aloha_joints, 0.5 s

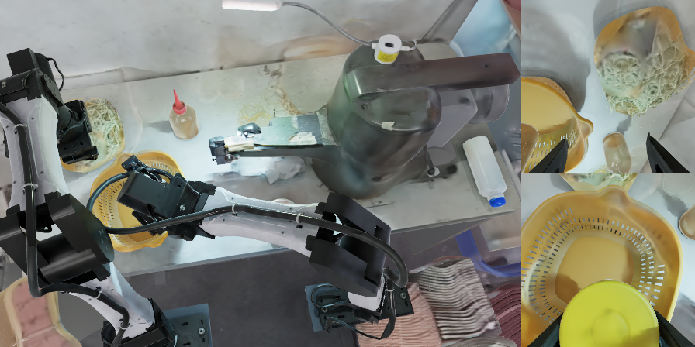R joints 61 108 82 -31 15 20, 266 177 114, 47 34 -82, 60 -80 0, 74. L joints 14 113 107 -73 3 -87, 407 313 156, 20 1 -98, 96 19 20, 69. Camera -18 17 874, 38 -7 -92, -16 -99 1
[0.242, 1.969, 1.861, -1.278, 0.046, -1.521, 0.76, 1.067, 1.877, 1.422, -0.547, 0.255, 0.355, 0.81]

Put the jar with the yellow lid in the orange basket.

[0.242, 1.969, 1.861, -1.278, 0.046, -1.521, 0.76, 1.065, 1.906, 1.406, -0.506, 0.248, 0.357, 0.36]
